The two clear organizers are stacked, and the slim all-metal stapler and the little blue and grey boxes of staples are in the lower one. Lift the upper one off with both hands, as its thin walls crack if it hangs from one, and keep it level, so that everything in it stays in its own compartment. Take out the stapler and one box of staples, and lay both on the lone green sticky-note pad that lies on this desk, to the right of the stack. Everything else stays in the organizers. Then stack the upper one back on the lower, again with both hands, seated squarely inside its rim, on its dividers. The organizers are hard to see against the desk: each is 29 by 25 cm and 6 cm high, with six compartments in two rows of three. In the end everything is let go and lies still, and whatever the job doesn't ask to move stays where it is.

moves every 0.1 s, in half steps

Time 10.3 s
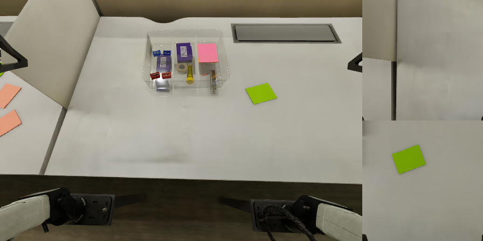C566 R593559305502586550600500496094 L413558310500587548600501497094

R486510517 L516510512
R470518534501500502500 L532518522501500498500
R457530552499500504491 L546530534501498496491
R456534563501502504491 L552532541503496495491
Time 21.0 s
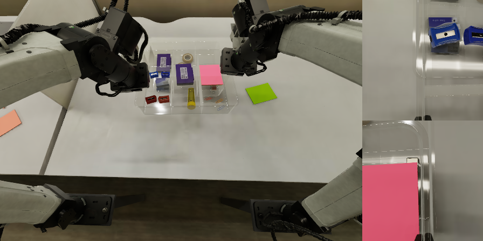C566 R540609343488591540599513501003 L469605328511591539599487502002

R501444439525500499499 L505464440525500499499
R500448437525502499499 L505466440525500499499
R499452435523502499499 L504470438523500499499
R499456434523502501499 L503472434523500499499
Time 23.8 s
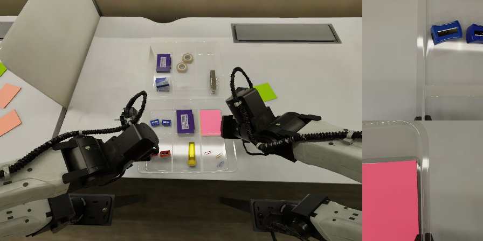C566 R541628304489587548599512501003 L469626289509587548599489502002

R499506504507500502499 L505510503505502496499
R501504504507500502499 L505510503505502494499
R501504502507500502499 L505510503505502494499
R501504502 L505508503
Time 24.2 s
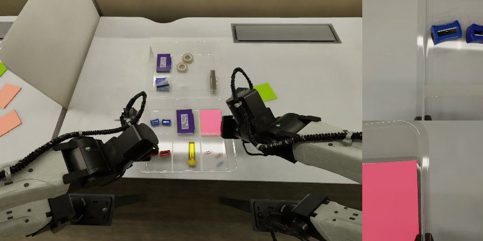C566 R541628305489586549599512502003 L469626289510587549599488501002

R501504502 L505508503
R501504502 L505508503
R501504502 L505508503
R501504502 L505508503
R501504502 L505508503
R501504502 L505508503
R501504502 L505508503
R501504502 L505508503
R501504502 L505508503
R501504502504500501531 L505508503501500498529
R501504502504500501531 L505508503501500498529
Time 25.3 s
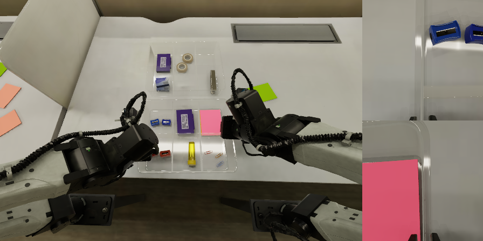C566 R540628304488586549599513501022 L469627289511587549599487501019

R501502502504498499520 L502506501501500498520
R504496505
R504496505 L496496499
R505496503 L498496499
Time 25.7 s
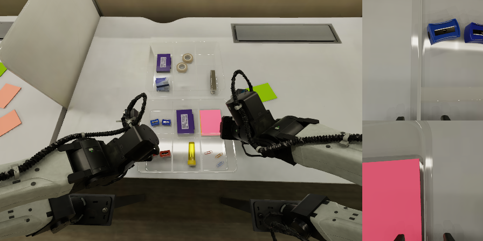C566 R540629304487586549599514501032 L470628289512586549599486501029

R508476491 L498494501
R510454478 L498494501
R514430464 L498496499
R520414456 L498496499
R514412464500494494500 L496498499
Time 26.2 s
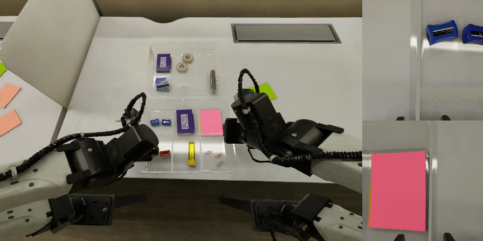C566 R540620299484585551599515505032 L470628289512586549599485501029

R505412475500488494500 L496498499
R488436502502474491505 L496500499
R477458520503460489505 L496500499
R462476534503450489505 L496500499
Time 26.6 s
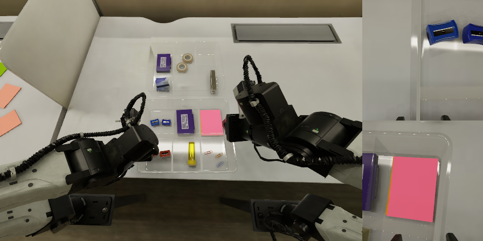C566 R537613300481585550598512517037 L470628289512586549599486501029

R452486543503444491500
R447484553507442494500
R439474562512440498500
R435468568515438502500
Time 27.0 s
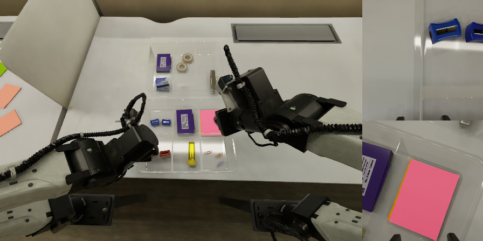C566 R531615306474587542591506542039 L469628289511586549599487501029

R433468570515438502500
R435470568515438502506
R434472566513438502506
R436472565513438502505
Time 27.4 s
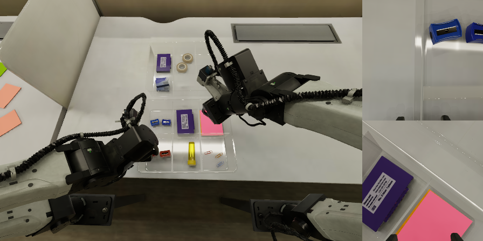C566 R522615316465586537576503565045 L469628289511586549599487501029

R438474565513438502500
R441476560511438501500
R443480553508438500500
R447484547506438498505
